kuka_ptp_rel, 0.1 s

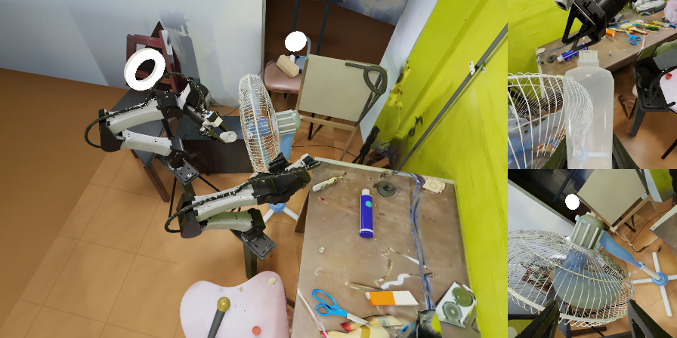R joints -29 37 40 -45 -55 13, 223 -193 241, 77 52 -38, 13 -70 -70, 65. L joints -26 39 44 -39 46 40, 139 30 259, 21 -89 -40, -97 -13 -22, 37. Camera -278 -524 1127, 38 37 -85, 70 -71 0

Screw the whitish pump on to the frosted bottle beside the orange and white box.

R: PTP_REL {A1 -2.56, A2 2.06, A3 0.61, A4 -2.27, A5 1.28, A6 -1.39}
R: GRIP(62.1)
L: PTP_REL {A1 0.01, A2 0.01, A3 0.03, A4 0.05, A5 0.03, A6 0.02}
L: GRIP(0.0)
